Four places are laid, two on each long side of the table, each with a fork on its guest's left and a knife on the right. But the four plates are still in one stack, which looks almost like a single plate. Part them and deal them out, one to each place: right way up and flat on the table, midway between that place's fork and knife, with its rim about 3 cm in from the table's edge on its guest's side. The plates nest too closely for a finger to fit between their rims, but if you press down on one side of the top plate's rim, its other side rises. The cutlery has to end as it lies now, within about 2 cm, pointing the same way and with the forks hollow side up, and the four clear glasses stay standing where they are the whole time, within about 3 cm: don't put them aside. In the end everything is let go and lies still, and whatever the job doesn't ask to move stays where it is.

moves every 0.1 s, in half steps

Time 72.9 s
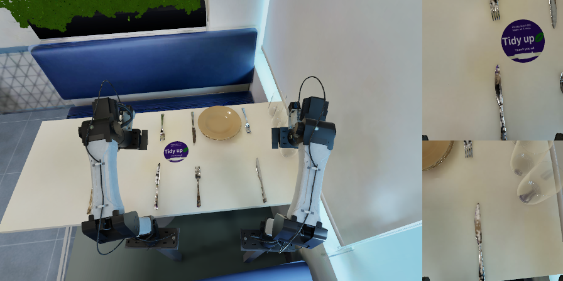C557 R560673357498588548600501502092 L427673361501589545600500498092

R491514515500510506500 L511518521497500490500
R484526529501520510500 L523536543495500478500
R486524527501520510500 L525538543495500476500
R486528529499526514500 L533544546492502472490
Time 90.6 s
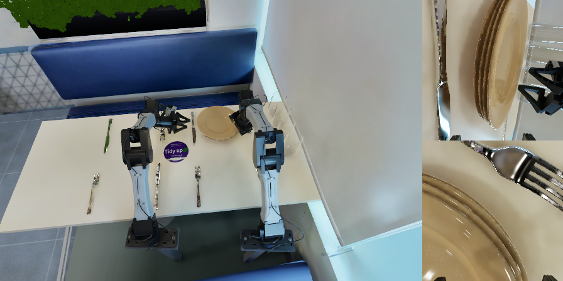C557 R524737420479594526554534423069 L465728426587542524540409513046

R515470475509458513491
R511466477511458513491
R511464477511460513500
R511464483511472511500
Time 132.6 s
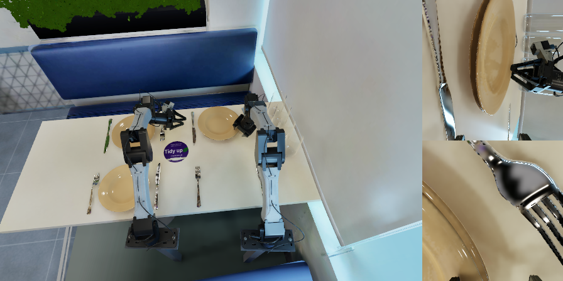C557 R526745418472595516576532444050 L461725427590540519540409501040

R478542497488498495500 L525516521506502506500
R478542495490498495500 L523518515
R478542495490500497500 L521522513
R478542495490500497500 L521524513
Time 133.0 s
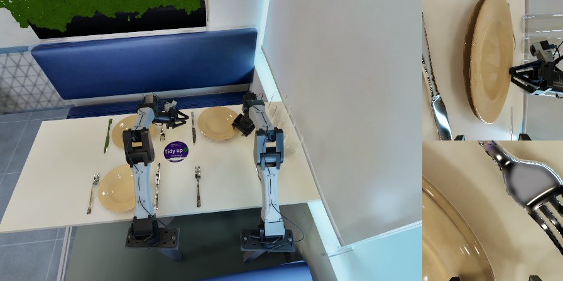C557 R525745418473595516577531444050 L464725429590539520540409497040

R476542495490500497500 L521528509496500506500
R478542495490498497500 L518530507494498506500
R480542493490498497500 L516532507494498506500
R482542493490498499500 L514530505494498506500
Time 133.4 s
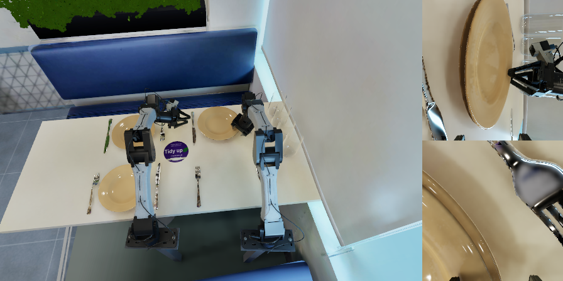C557 R524745419474595516577530444050 L466725430590539519540408497040

R483542491490498499500 L510530503494498506500
R481542491490498499500 L508530504494498506500
R481542491490498499500 L506528504496498506500
R485540489490500499500 L506526504496498506500
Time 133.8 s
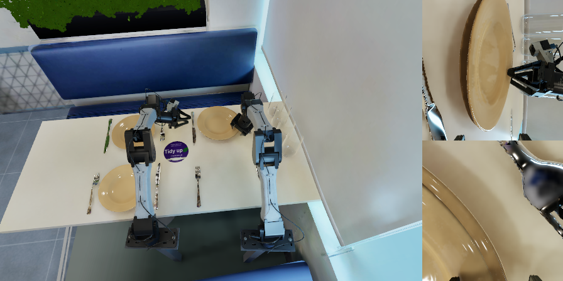C557 R523746420474595516577531444050 L467726430590539520540408497040

R489540487490500499500 L506526504496498506500
R493538486490500499500 L506522504496498506500
R495538486490500499500 L502518502496500504500
R495538484490500499500 L500512500
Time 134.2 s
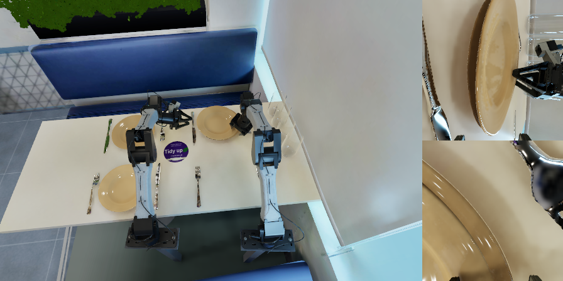C557 R523746420473595516577531444050 L468729430589541519542409500040

R497536484490500499500 L498504502
R497538484490500499500 L498490506
R497538484490500499500 L498484506
R497536484490500499500 L498484506
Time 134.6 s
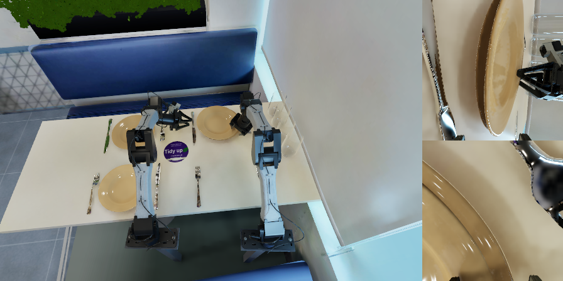C557 R523746420473595516577531444050 L468730430589542519542409501040

R497536484490500499500 L498488504
R497538484490498499500 L500492502
R497538484490498499500 L500494500
R497538484490498499500 L500496500
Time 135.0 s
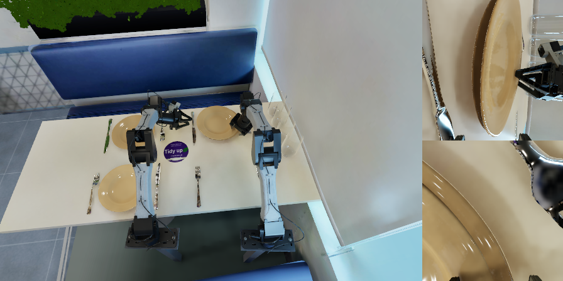C557 R523746420473595516577531444050 L468730430589542519543410500040

R497536484490498499500 L500496500
R497536484490500499500 L500496500
R497536484490498499500 L500496500
R497538484490498499500
R497538484490498499500
R497538484490498499500
R497536484490500499500
R497538484490500499500
R497538484490498499500
R498512492496500498500
R500488500500500500500
R504478498502500506500
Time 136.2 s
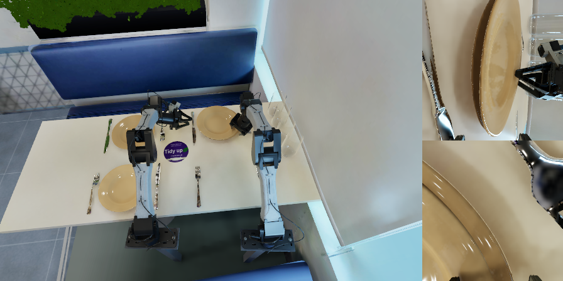C557 R523746420474595516577531444050 L468730430589542519542409499040

R506468500507500510500
R514472493507500512492
R519472491509500511492
R523474485507500510500
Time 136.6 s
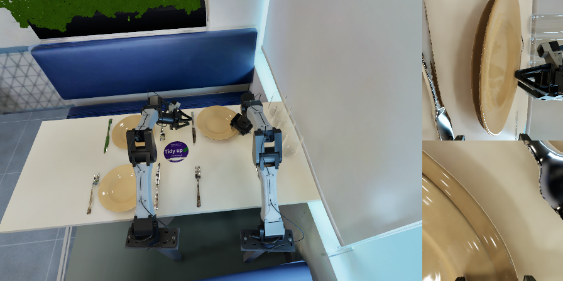C557 R522746420470594518576535445043 L468729430589541519542409499040

R529474484504500508500
R531474486504500506500
R529476490504502504500
R526478494
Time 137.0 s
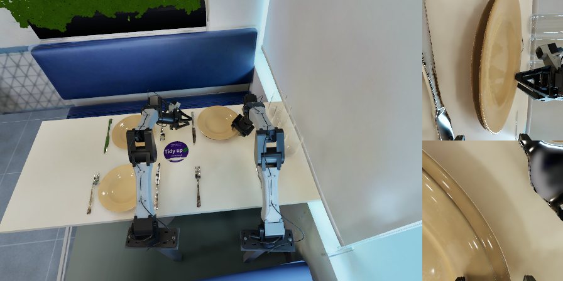C557 R522745418466592518575538446043 L468729430589541519542409499040

R526478494
R526478494
R526478494
R526478494
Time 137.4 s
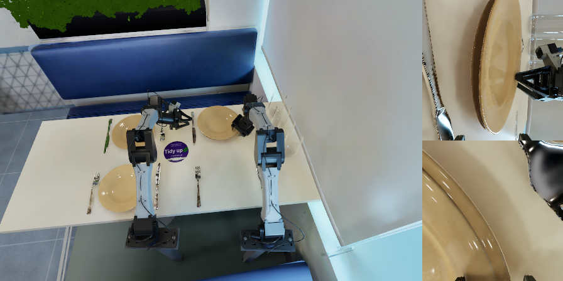C557 R522745418465592518574539445043 L468729430589541519542409499040

R526478494
R522478499
R516480503
R510482503
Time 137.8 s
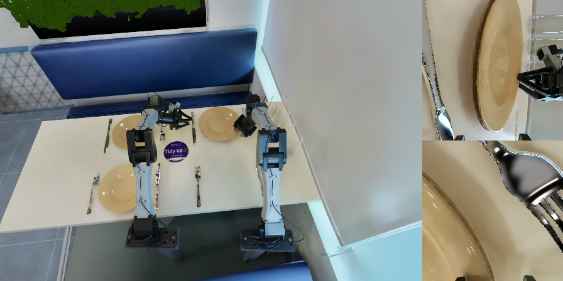C557 R525745417466592518574538444043 L468729430589541519542409499040

R502482504
R498484504
R496486504
R494486504
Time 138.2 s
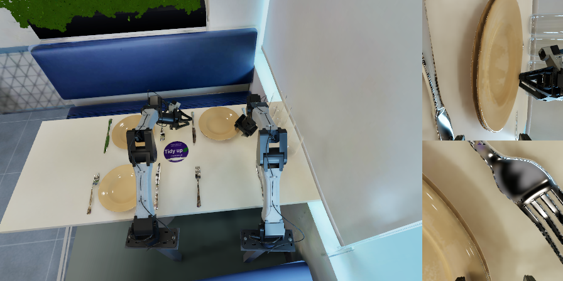C557 R526744417467593519574538444043 L468729430589541519542409499040

R494490504
R494494502
R494496502
R494498502
R496498502
R496498502
R496498502
R496498502
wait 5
R510496495506500506500
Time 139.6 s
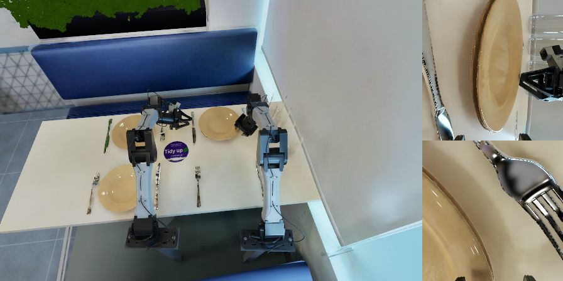C557 R526743418467592521574539445043 L468729430589541519542409499040

R519496489511500511500
R515500483505498512500
R513508483498498508500
R503522488496498504500
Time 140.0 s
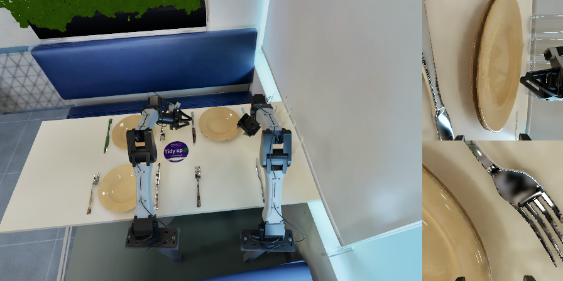C557 R528741418464590526572544447043 L468729430589541519542409499040

R497532486494498504500
R499534484494498502500
R501538482492500500500
R503546478488500499500
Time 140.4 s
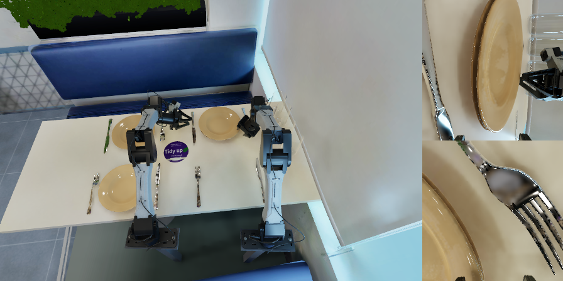C557 R528743417464590525573544447043 L468729430589541519542409499040

R505552478486500499500
R505556476486500497500
R502564474484500495500
R497562478484500495500
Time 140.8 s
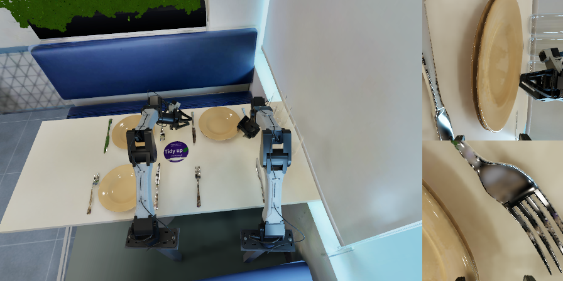C557 R528744417464590524573544447043 L468729430589541519542409499040

R489556483484500495500
R483554487484498495500
R475554491484498495500
R474552498484498493500
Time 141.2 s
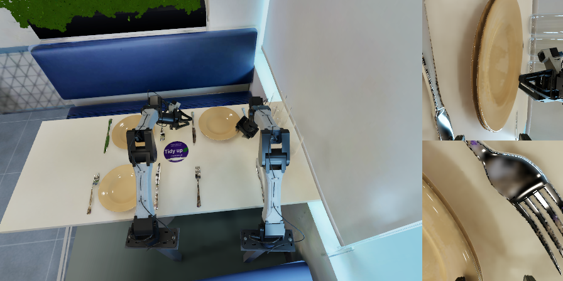C557 R526745416464591522574542447043 L468729430589541519542409499040

R476550497483500491500
R482550499483502491500
R484550499485502491500
R486550501485504491500
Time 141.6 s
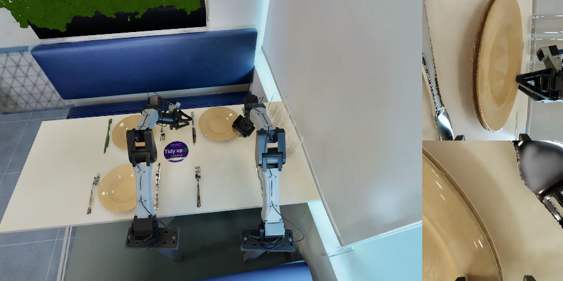C557 R523745417467593519576538447043 L468729430589541519542409499040

R486550501485504489500
R486550501485504491500
R488550499488502493500
R494548496488502495500
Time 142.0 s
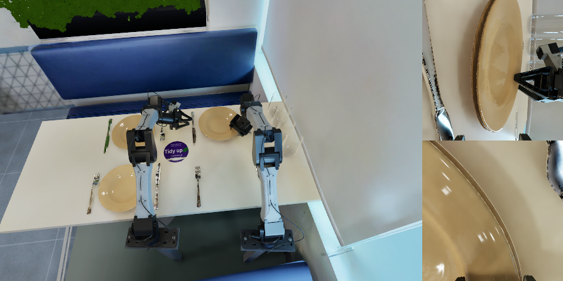C557 R520746418469594517577535446043 L468729430589541519542409499040

R500548494488504495500
R502546494490504495500
R502546492490504497500
R500546492490502497500
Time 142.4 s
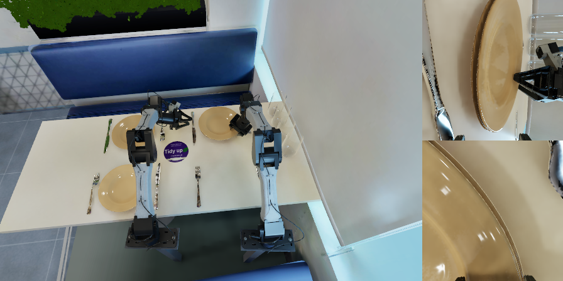C557 R520746419469594517577535446043 L468729430589541519542409499040

R502546492490502497500
R501544490490502495500
R503540486490502495500
R505540484490502495500
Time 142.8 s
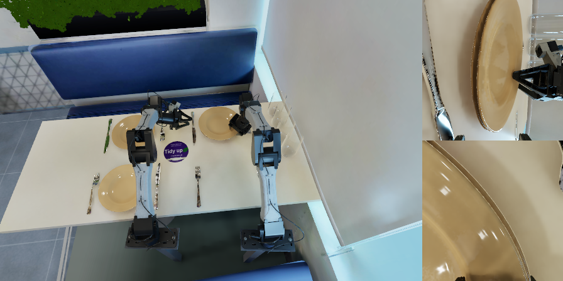C557 R520746420469594517576535445043 L468729430589541519542409499040

R505540484490500495500
R505540484490500495500
R506514492496500498500
R506486498500500500500
R512474493 L502502500
R517462491 L506502500498498500500
R523448491504498502493 L512506497
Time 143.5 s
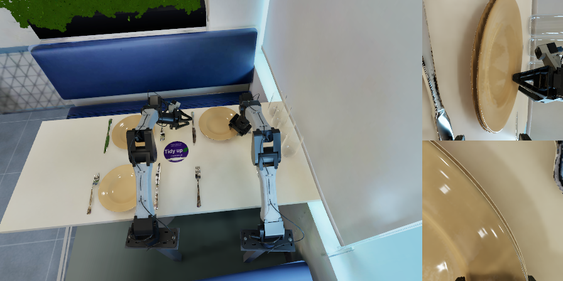C557 R520746419470594515576534445041 L468729431589541520542409498040

R525434488506496504493 L522510493492496500500
R532430492508490506483 L529514490488496499500
R534428498513486509486 L533516490486496499500
R533430508519480513479 L531518490486496501500
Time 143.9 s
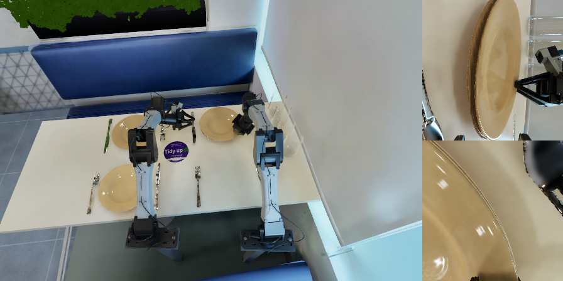C557 R523744416467594512577534447021 L472730430589540520541409500040

R525434513521476515485 L529520490486496501500
R521442513521476513481 L528518492488494501500
R517450511521480509484 L524516493488494501500
R513458509516484507486 L519514491486496501500
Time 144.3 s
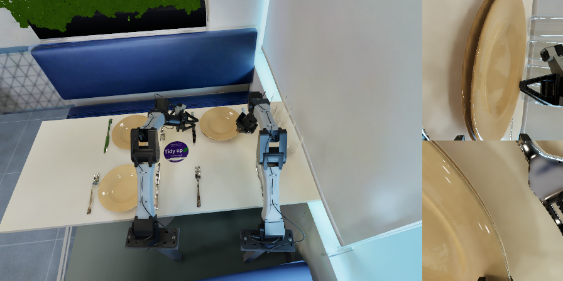C557 R525742417460590514579542454014 L476732430590540519540408504040

R510466505514486505486 L518514493488496503500
R506472506512490503487 L518516493492496502500
R506476506512492501490 L518516493492496502500
R504478504510492501490 L514514493492496502500
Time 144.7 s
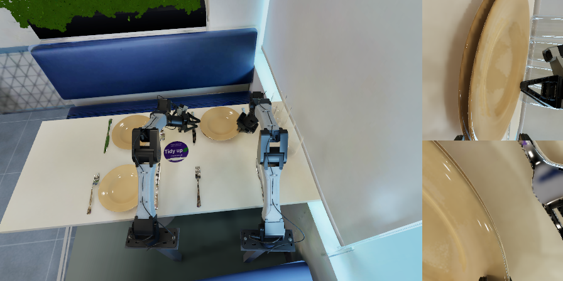C557 R525741418458590514579544458013 L478733429590540519540408507040

R504480502508494502490 L512512495492496502500
R504480502508496502490 L506510496494496502500
R504480502508496502490 L504508496496498504500
R504480500508496502490 L504508496
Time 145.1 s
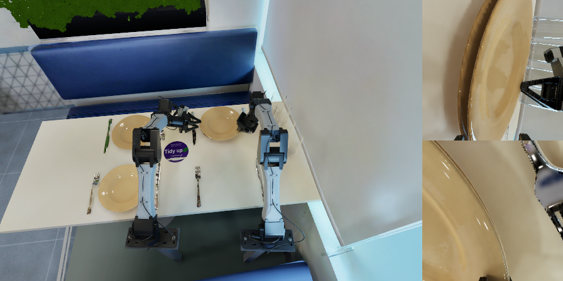C557 R525741418458590515580544459013 L479734429589540519539409509040

R504480500506496502490 L504508496
R504480498506496502490 L504508496
R504478498506496502490 L504506496
R504478498506496500490 L502506498
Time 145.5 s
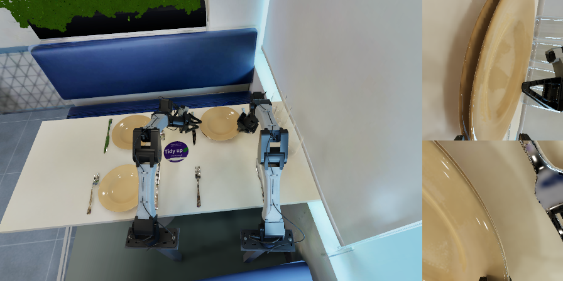C557 R525741418457589515579545460012 L480734429589542519541409510040

R504478500 L500504498
R504480502
R504486502
R504490500
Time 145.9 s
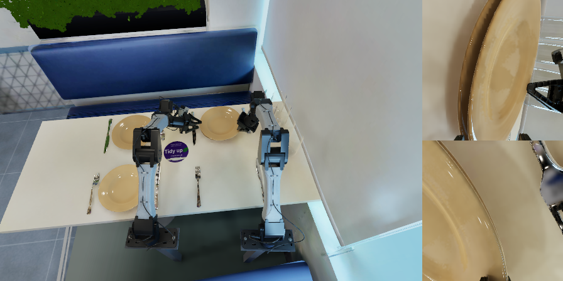C557 R525740418457589516580546462011 L479735429589542519541409510040

R504492500
R502496500
hold
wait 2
R502506500500502500504
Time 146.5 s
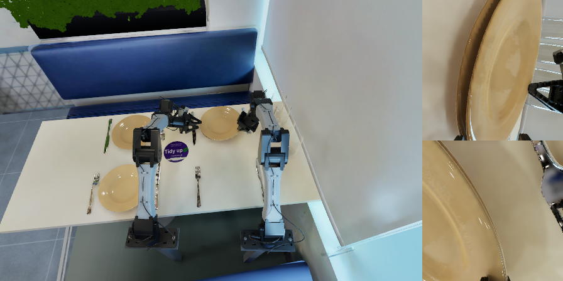C557 R525739418457589517581546463011 L479735429589542519541409510040

R502514500
R502522500500500500508
R502530502
R502532500498500500514
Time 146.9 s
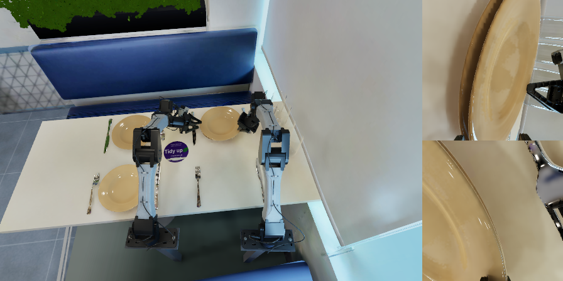C557 R526740418457589517581546462014 L479735429589542519541409510040

R500530502
R498524502
R496520502500498502496
R496520500500498502504
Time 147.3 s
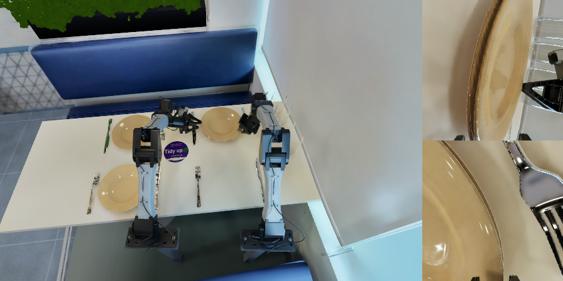C557 R527742417459590517581544462023 L479735429589542519541409510040

R498516502
R498504500500500504500
R500492502500502504500
R498472502
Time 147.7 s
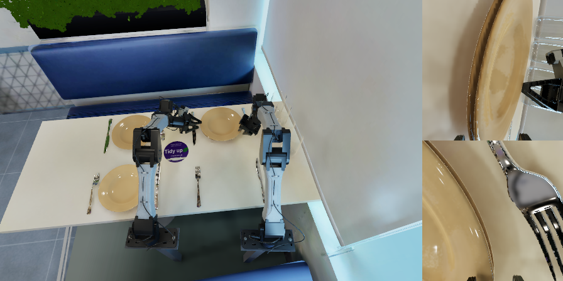C557 R529743416459590515581544460028 L479735429589542519541409510040

R494456502
R491456511504500504500
R489460523510500503500
R489468523510500503492
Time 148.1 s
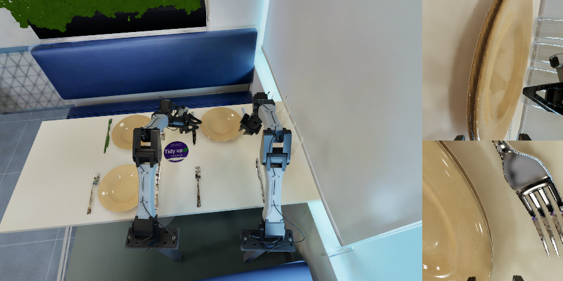C557 R529740415459590513581543459026 L479735429589542519541409510040

R489476519508500504492
R489480519508500504500
R491480519508500504500
R489480519508500504500
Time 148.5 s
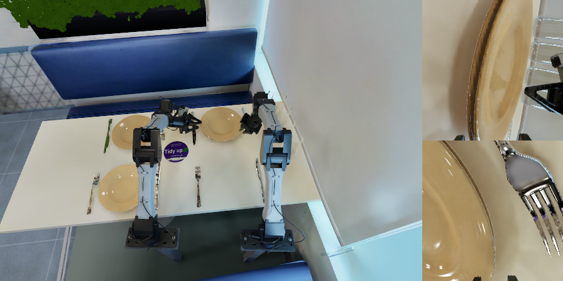C557 R529739415459590514581543460020 L479735429589542519541409510040

R491482517506500504500
R491490511504500504489
R490498505502500504489
R492506498500500504486
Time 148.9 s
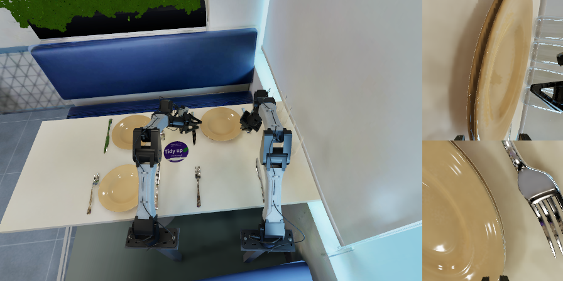C557 R529737418459589518580545461004 L479735429589542519541409510040

R494508498498500504491
R496510494
R496510492
R496510492
R498512492
R498512492
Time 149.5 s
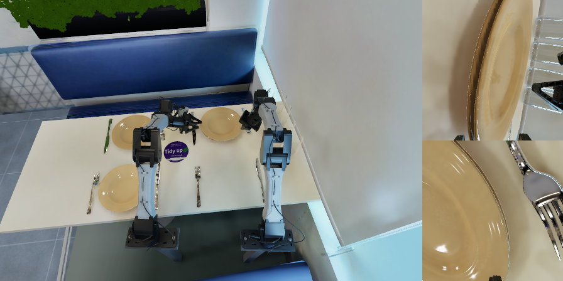C557 R528737418458589518580546461000 L479735429589542519541409510040

R498512492
R498512492
R500512492
R500512494
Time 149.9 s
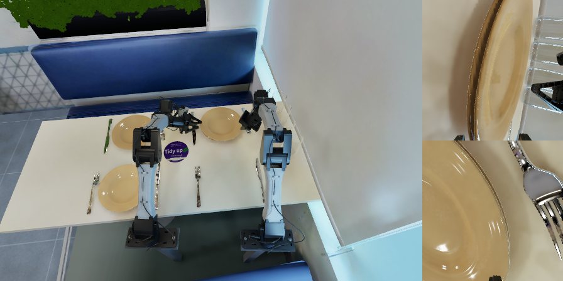C557 R528737418457589518580546461000 L479735429589542519541409510040

R500508496
R500506498
R500506498
R500506498
R500506498
R500504498
R502504498
R500504500
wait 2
R502510500 L502500498
R500518500 L506500496
R500522500 L510500493
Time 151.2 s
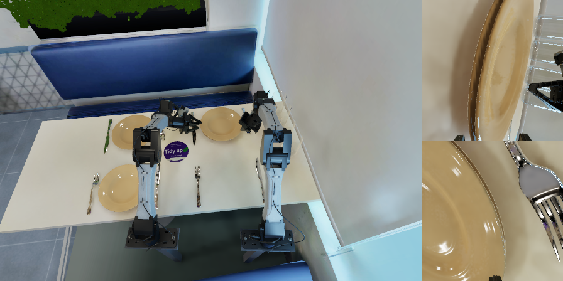C557 R528739417457589517580546460000 L479735428589542519541409511040

R500520502 L514498495
R500518502 L516498495
R500518500 L518500495
R498522498498498498500 L514500495
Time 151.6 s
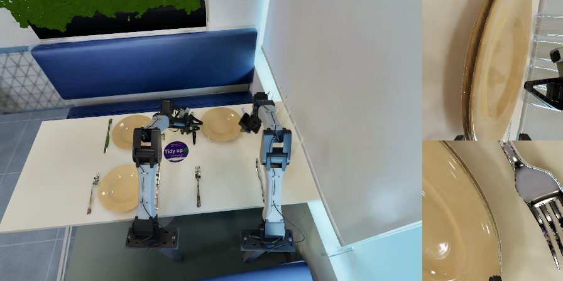C557 R528740417457589517580546460000 L481735427589542519541409510040

R498522498 L510500497
R498526498 L506500500
R498530496496498498500 L504500502
R496528494 L508502504
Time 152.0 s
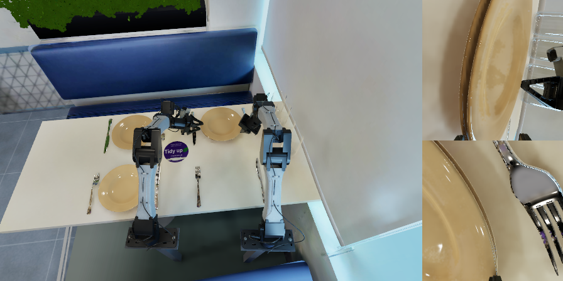C557 R528742416457589517580546460000 L482735426589542519540409510040

R496526496 L510504503
R496526496 L510506503
R496526496 L512508503
R492524500 L508508504
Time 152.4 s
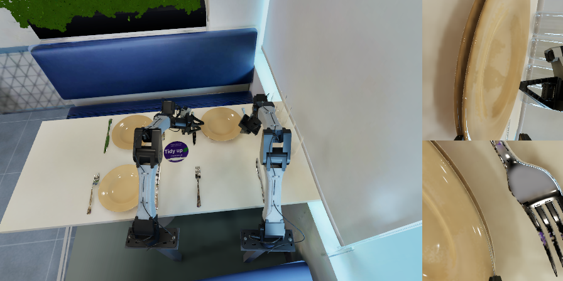C557 R528742416457589516580545460000 L483734427589541519540409510040

R490522501 L506508504
R486524503 L506508504
R484526505 L506508504
R482526507 L506508504
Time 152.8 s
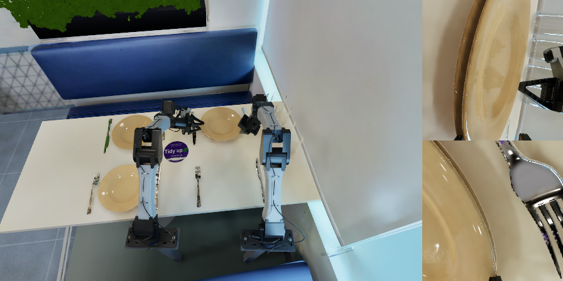C557 R527743416457589516580545460000 L483734427589541519540409510040

R481526509496498498500 L504508504
R477528509 L504508502
R473530512 L502508502
R471532510 L504508500
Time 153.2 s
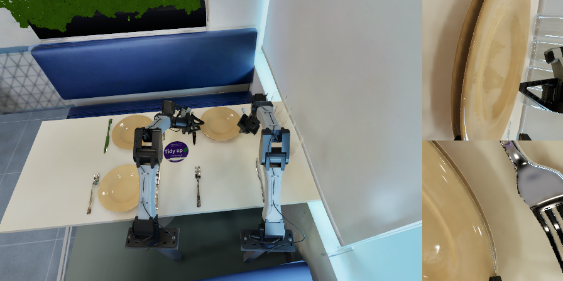C557 R526743417457589516579545459000 L483734427589542520541409510040

R470534508496496496500 L504506498
R470536506496496496500 L504506498
R470538506496496496500 L502504498
R470538504494496496500 L500504498
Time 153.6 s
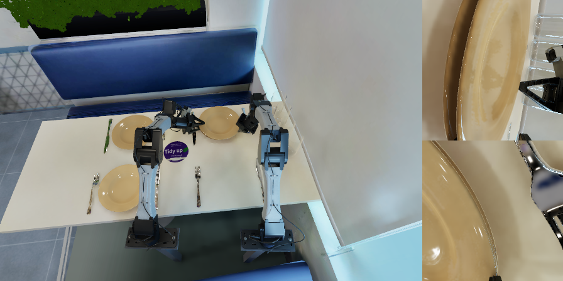C557 R525743418458589516579545459000 L483735427588542520541409510040

R470538504494496496500 L500504498
R476530503496496498500 L500504498
R480524503498496498500 L500504498
R482522503 L500504498
R482518505500498498500 L500504498
R484512507 L500504498
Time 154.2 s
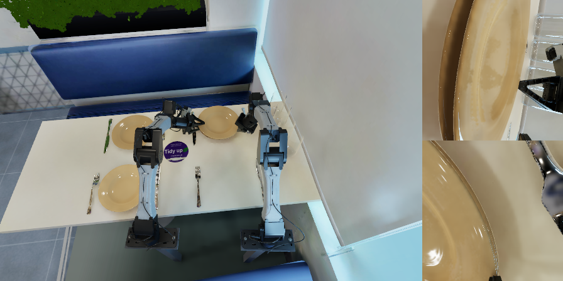C557 R524743419458589516579545459000 L483735427588542520541409510040

R484510507502498498500 L500504498
R485506509
R485502509
R485502509
R485504509
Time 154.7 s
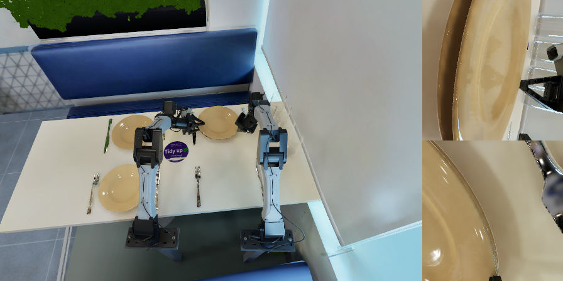C557 R524743419458589517579545459000 L483735427588542519541409510040

R487504509
R485504509
R485504509
R485504509
R486504507
R492504504
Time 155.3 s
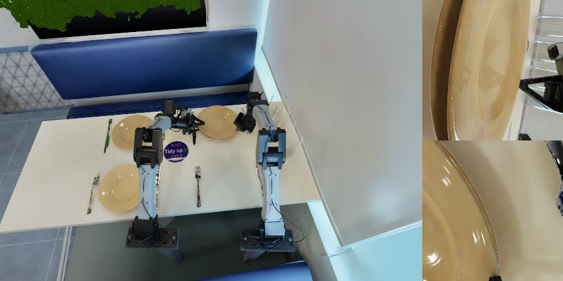C557 R523743420459589517580545460000 L483735427588542519541409510041

R496504502
R498504502
hold
hold
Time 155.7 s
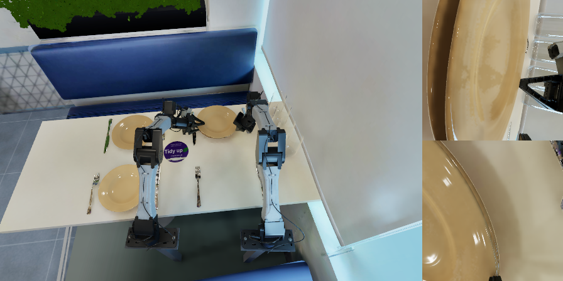C557 R522743420459589517580545461000 L483735427589542519541409510041

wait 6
R502498498 L498500502500494498493
R504494498 L498498502500490498493
R508486496 L496496496494484500487
R512478493 L494488498492480502491
